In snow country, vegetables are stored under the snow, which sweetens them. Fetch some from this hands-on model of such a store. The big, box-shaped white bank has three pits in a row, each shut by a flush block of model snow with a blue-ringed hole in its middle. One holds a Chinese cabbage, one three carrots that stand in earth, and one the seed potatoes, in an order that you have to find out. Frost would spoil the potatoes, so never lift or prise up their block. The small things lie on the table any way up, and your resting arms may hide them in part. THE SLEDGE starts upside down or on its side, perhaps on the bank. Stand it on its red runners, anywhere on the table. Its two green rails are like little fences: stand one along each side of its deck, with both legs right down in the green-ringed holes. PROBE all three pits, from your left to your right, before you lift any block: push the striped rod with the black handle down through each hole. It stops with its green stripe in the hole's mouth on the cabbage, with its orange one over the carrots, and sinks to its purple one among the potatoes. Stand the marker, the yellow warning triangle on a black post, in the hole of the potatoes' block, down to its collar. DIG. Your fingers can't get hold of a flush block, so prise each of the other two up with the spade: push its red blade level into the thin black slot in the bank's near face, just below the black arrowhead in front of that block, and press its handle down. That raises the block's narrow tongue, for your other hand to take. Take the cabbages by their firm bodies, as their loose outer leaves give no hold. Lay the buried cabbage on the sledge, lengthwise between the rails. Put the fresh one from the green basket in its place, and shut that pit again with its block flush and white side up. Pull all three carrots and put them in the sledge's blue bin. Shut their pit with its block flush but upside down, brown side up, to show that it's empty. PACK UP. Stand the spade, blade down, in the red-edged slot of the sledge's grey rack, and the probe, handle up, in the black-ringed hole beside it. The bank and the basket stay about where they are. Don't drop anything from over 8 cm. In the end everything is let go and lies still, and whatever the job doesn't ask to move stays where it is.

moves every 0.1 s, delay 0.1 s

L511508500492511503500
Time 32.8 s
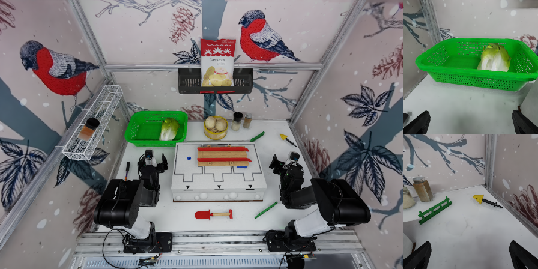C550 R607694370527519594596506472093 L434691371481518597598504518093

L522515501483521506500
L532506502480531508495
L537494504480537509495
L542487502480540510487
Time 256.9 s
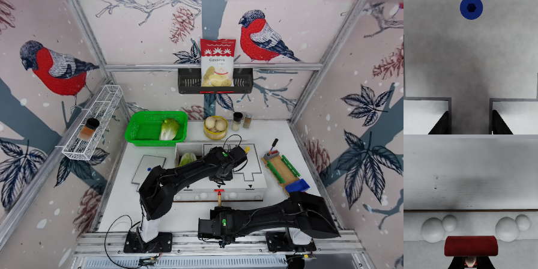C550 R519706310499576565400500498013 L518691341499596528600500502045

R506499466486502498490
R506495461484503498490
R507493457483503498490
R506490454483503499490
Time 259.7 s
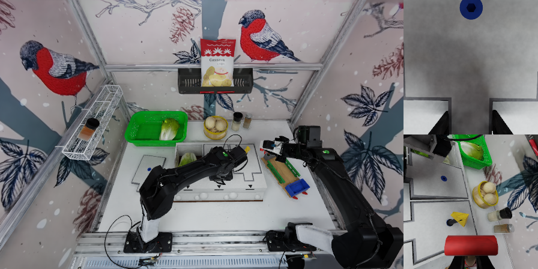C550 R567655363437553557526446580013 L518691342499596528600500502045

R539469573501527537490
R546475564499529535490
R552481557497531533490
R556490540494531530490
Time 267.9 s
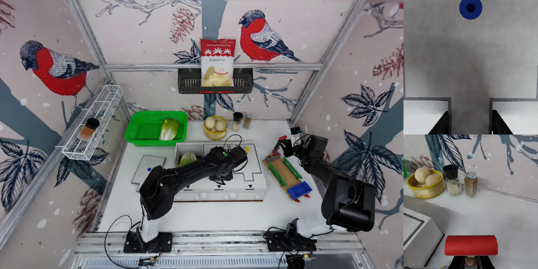C550 R602680388464539585592502539013 L518691342499596528600501502045

R497484499 L491474496498500503490
R498477498498500501490 L488463497498500503490
R499466497 L472456502500498503490
R500457497 L457454508502496502490
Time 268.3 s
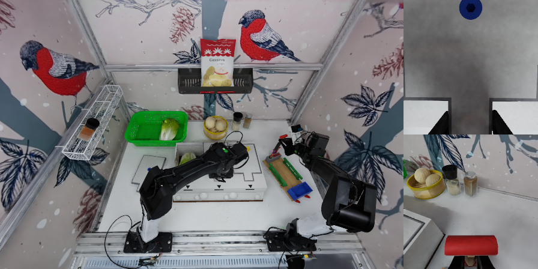C550 R603677389464542584592504538013 L517684341497596527600502502045

R501451489503499499490 L439458512504494501490
R501449481504498499490 L429455514507493499490
R500470481504498499490 L424459512509494499490
R499490488505498499490 L423467511509495500490
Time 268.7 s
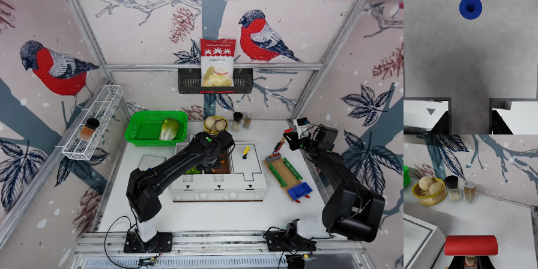C550 R604664387465540585593502537013 L499672346494595530599502513045

R496509494504497500490 L424475510509495502490
R496519496502497500490 L426478511510496502490
R495517497502497500490 L428478512511495502490
R496514499503497500490 L430477513513495501490
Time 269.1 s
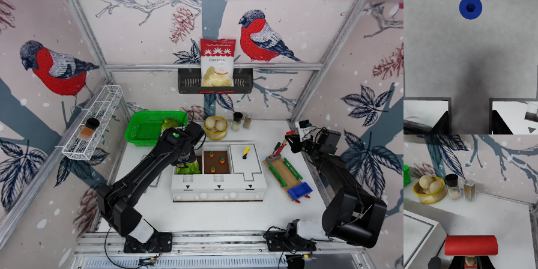C550 R605666384466541585593502537013 L473665349488593535597504525045

R496510499503497500490 L440478512513496501490
R496506500503497500490 L449481511512497501490
R496500501504497500490 L464485509510498500490
R496498501504497500490 L474488508508499499490
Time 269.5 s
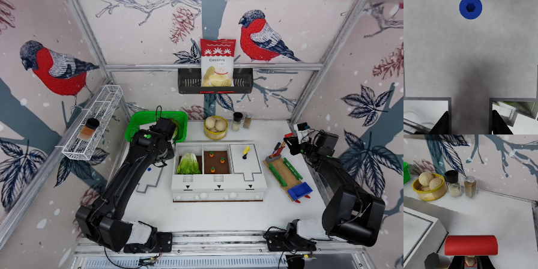C550 R604669384465541584593503537013 L449660351481589541593503537045

R496499500503498500490 L488491506507501499490
R496500500503498500490 L498491506506503498490
R497500500503498500490 L504492505506504498490
L504492506506504498490
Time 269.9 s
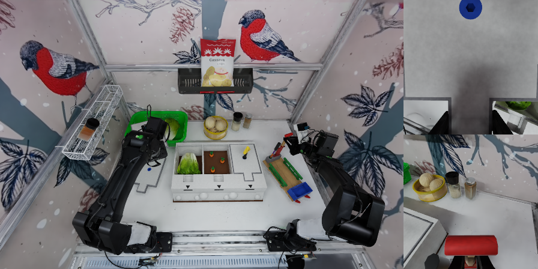C550 R604669384465540585593502538013 L445660351479589541592504539045

R499498500 L504492506506503497490
L504492506506503497490
L504493505505503497490
L503495503504502498490
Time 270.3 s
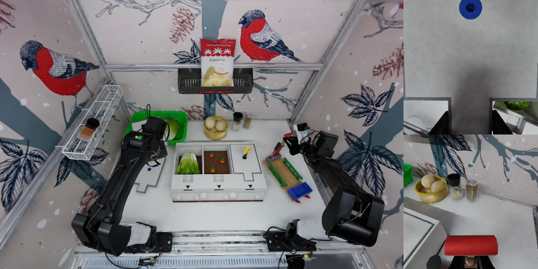C550 R604669384463538585592501539013 L446658352480588544593502537045

L503499502
L502501501
hold
hold
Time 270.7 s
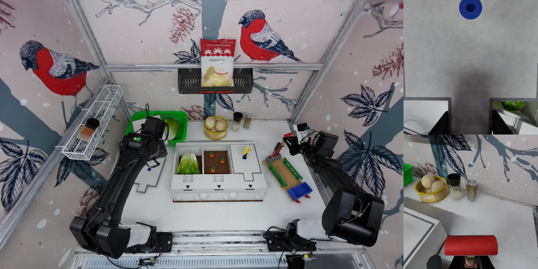C550 R603669384463538585592501539013 L446658352482587547593500536045

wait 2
R503502500499501500490
R505504500498502500490
R505505501
R504506501
R503506501
R503505501
R503505501
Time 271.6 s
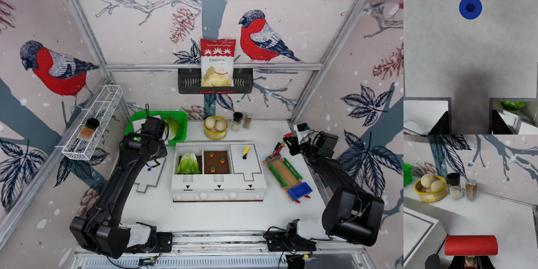C550 R604669384463538585592501539013 L446658352482587547593500536045

R503505501
R502504501
R502502501
hold
hold
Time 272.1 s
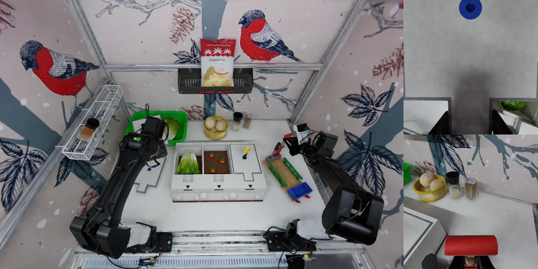C550 R604670384464539585592502539013 L446658352482587547593500536045

hold
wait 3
R500501501499500501490
R501503502
R501504502498500501490
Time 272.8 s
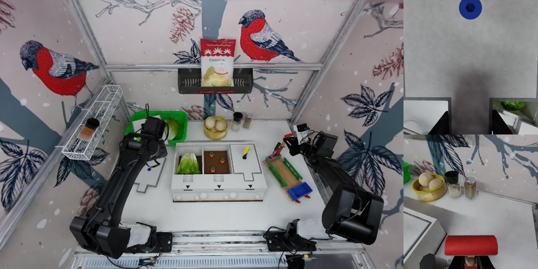C550 R605671384464540584592502538013 L446658352482587547593500536045

R501503502
R501501503
R501501503
R501502503
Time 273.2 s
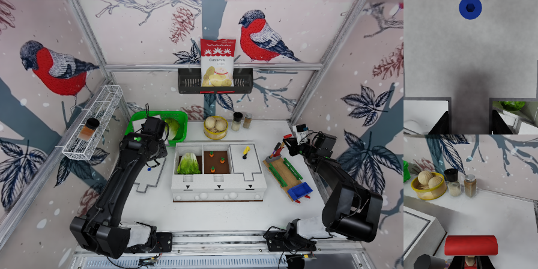C550 R605673385464541584592503538013 L446658352482587547593500536045

R501503502502499499490
R500504501503499499490
R499505500504499499490
R499503500503499499490
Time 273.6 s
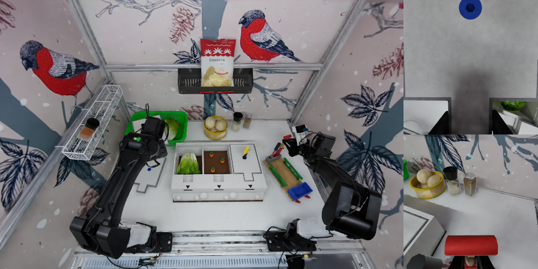C550 R605675385464541584592503538013 L446658352482587547593500536045

R499503500503499499490
R498504500503499499490
R498504499503499499490
R498504499503499499490
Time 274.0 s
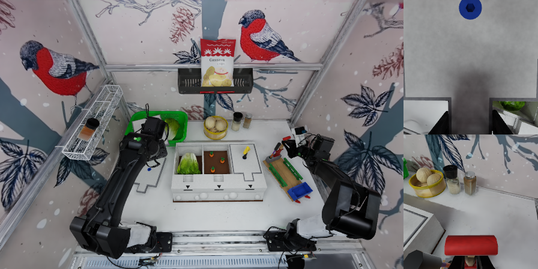C550 R605677384464540584592502538013 L446658352482587547593500536045

R499505499
R498506499
R498505499
R498502499
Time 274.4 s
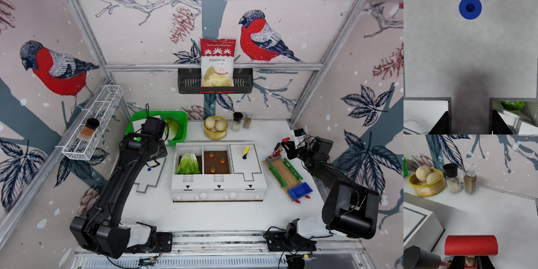C550 R605679384464540585592501538013 L446658352482587547593500536045

R499500500
hold
hold
R499500500501499500516
R499500500501499500516
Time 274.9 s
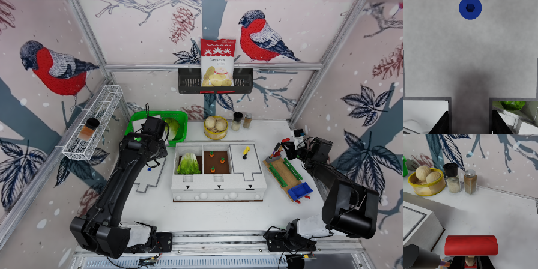C550 R605679384464539585592501538014 L446658352482587547593500536045

R499499500501500500514
hold
hold
hold
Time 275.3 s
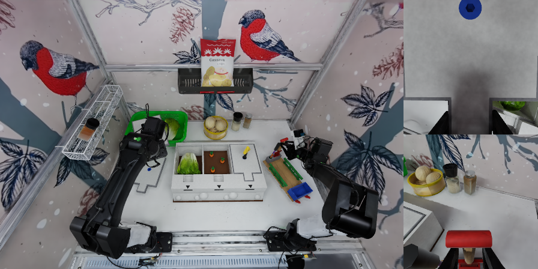C550 R605679384465539585592500538028 L446658352482587547593500536045

R499499490498498501500
R500499481496497502500
R503497465493498502500
R504493454491499502500
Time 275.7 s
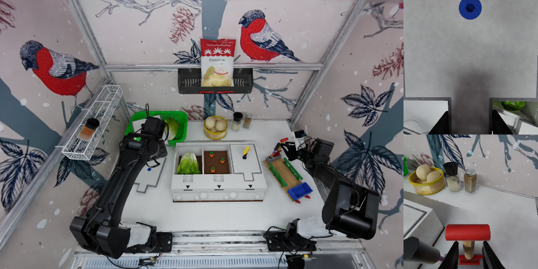C550 R606680382464540584592502538028 L446658352482587547593500536045

R485484454486498499500
R465480458480496497500
R444477473478494494500
R439474485478494491500
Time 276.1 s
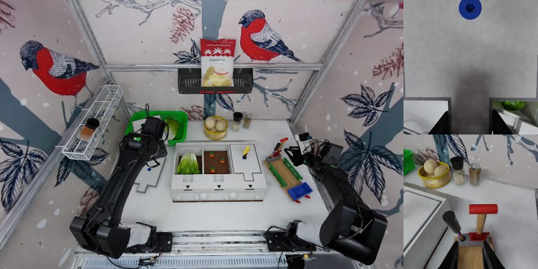C550 R602673371463548580592503540028 L446658352482587547593500536045

R437482493478495490500
R439489497477497489500
R439498501477499489505
R440503503478500488505
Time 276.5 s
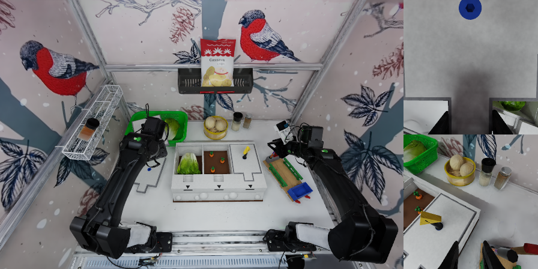C550 R577662371458562566584500553029 L446658352482587547593500536045

R441508503480501487500
R441509503481501487500
R441516501483501487500
R442521500484502487500
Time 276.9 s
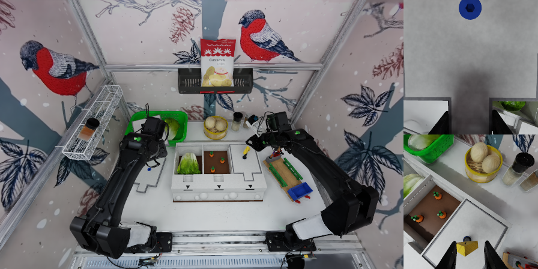C550 R549663375461578549579501561032 L446658352482587547593500536045

R443530498485502487500
R444533499487501487500
R449537501489501489500
R453538503492501490500
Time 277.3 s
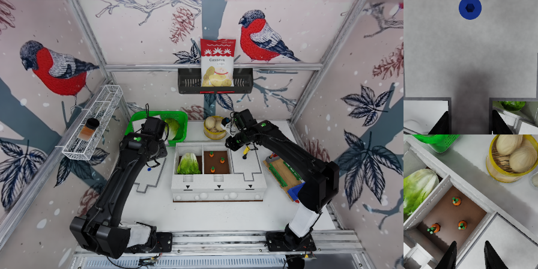C550 R526674376466587536576502565032 L446658352482587547593500536045

R465535506495502493500
R474532509498502495500
R484528511500502497500
R487525516502502499500
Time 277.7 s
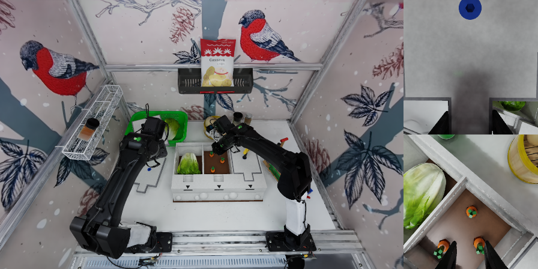C550 R516687377471591530575502566032 L446658352482587547593500536045

R487525516503502500500
R488528514
R491528510501502499500
R494527507
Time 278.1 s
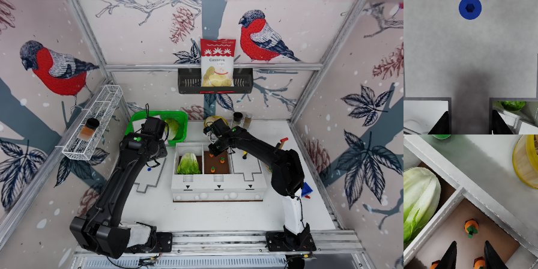C550 R513695381470590531575502566032 L446658352482587547593500536046

R496522504499501497500
R498518501499501497500
R499512500499501497500
R500507499500501497500
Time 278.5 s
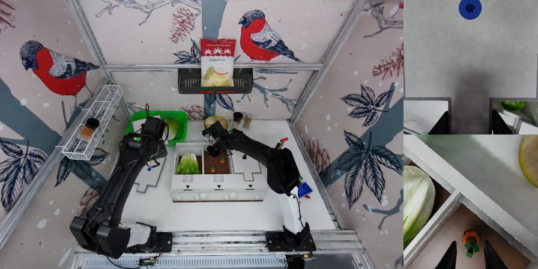C550 R511701383471591531575502566032 L446658352482587547593500536046

R500505498500501497500
R501505498500501497500
R501505498499501497500
R501505497499501497500
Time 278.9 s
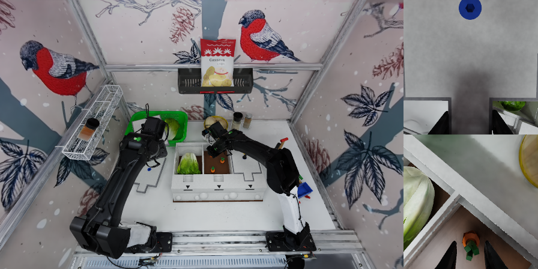C550 R511701383471590531575502566032 L446658352482587547593500536046

R501505497499501497500
R501503498
R501501498
hold
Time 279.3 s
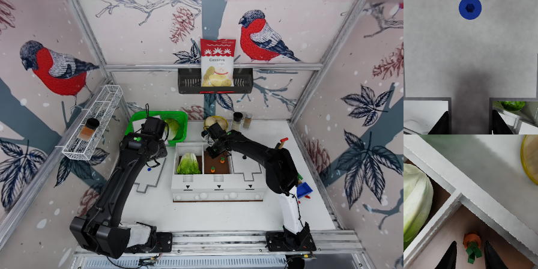C550 R511703382473591531576500565032 L446658352482587547593500536046

R501498500
R500497501
R499497501
R499498501
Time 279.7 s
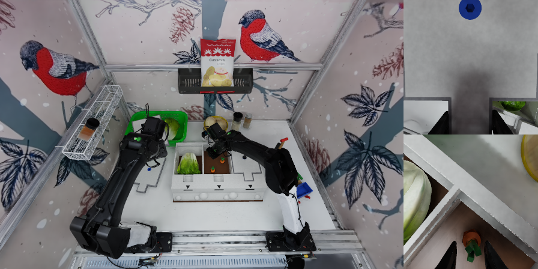C550 R512703382474592530576500565033 L446658352482587547593500536046

hold
hold
hold
R500499501500500501468
R500499501500500501468
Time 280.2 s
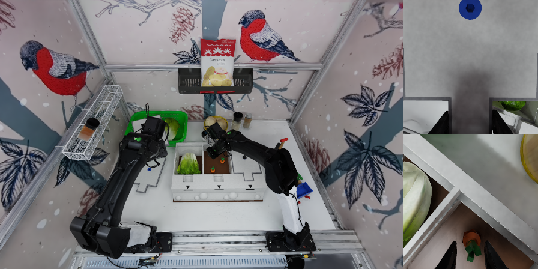C550 R511702382474592530576500565024 L446658352482587547593500536046

R499499501500500501486
R500499501500500500486
R500499501501500500486
R502494498499500499490
R505490495497500498490
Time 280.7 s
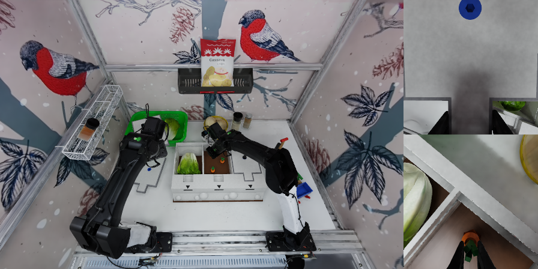C550 R511702382474591531576500565015 L446658352482587547593500536046

R506479493497499497490
R507472492497499497490
R516464492498496494490
R524457492499493491490
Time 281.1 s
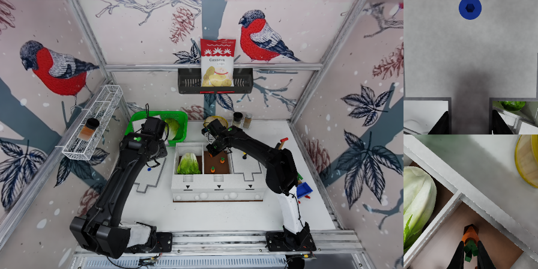C550 R512694382475592529576500565015 L446658352482587547593500536046

R542449494502487486490
R556443496505482481490
R574445499507479477490
R581444499509477476490
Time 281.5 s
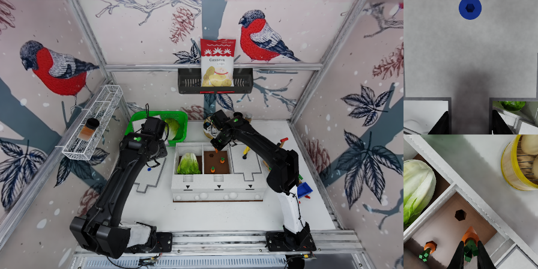C550 R520682383481594530568491573015 L446658352482587547593500536046

R585448494509475474490
R585453491508474473490
R585465481504474472490
R585478472500475470490
